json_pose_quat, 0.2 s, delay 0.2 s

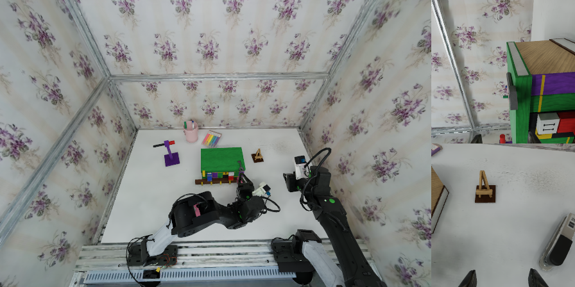R 278 -301 179, 80 9 -59, 12 -99 1, 49. L 294 -87 135, 100 9 -3, -3 2 -100, 39. Camera -118 48 884, 64 -2 -77, -2 -100 0
{"right": {"position": [0.278, -0.301, 0.179], "rotation": [0.024, -0.891, -0.055, -0.450], "gripper": 0.049}, "left": {"position": [0.294, -0.087, 0.135], "rotation": [0.519, -0.527, 0.488, -0.463], "gripper": 0.039}}

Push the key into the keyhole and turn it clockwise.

{"right": {"position": [0.277, -0.297, 0.180], "rotation": [0.029, -0.890, -0.059, -0.452], "gripper": 0.050}, "left": {"position": [0.310, -0.086, 0.128], "rotation": [0.521, -0.526, 0.489, -0.461], "gripper": 0.040}}
